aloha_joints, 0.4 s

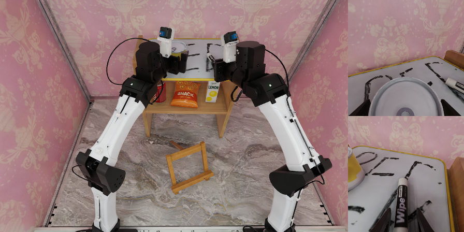R joints 26 110 140 -48 9 2, 479 -97 459, 91 28 -32, 29 -96 1, 36. L joints -26 113 132 -22 0 0, 517 57 483, 90 -43 -5, -43 -90 0, 91. Camera -113 62 882, 63 0 -77, 0 -100 0
[-0.446, 1.968, 2.295, -0.383, -0.002, -0.003, 0.99, 0.462, 1.913, 2.443, -0.844, 0.164, 0.038, 0.39]

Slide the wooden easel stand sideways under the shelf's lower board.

[-0.445, 1.757, 2.106, -0.412, 0.000, -0.002, 0.99, 0.472, 1.892, 2.511, -0.932, 0.174, 0.041, 0.39]
